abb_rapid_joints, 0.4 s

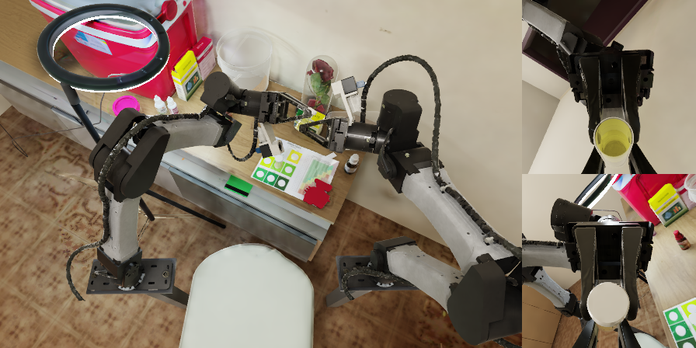R joints 11 58 39 0 -57 30, 253 -114 261, 33 93 -18, 61 -35 -71, 19. L joints -38 119 75 71 70 109, 278 -115 282, -35 -92 16, 62 -35 -70, 22. Camera -147 -20 827, 46 1 -89, -1 -100 -1
T_ROB_R: MoveAbsJ [11.4,58.2,38.6,0.2,-57.3,29.8], vmax, fine, tool0;
T_ROB_R: g_MoveTo 19.3;
T_ROB_L: MoveAbsJ [-38.5,118.8,75.0,71.0,70.0,109.1], vmax, fine, tool0;
T_ROB_L: g_MoveTo 22.1;

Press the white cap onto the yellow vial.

T_ROB_R: MoveAbsJ [11.5,58.1,38.8,0.5,-56.4,30.0], vmax, fine, tool0;
T_ROB_R: g_MoveTo 5.1;
T_ROB_L: MoveAbsJ [-37.9,118.7,73.5,72.4,72.2,108.7], vmax, fine, tool0;
T_ROB_L: g_MoveTo 17.2;
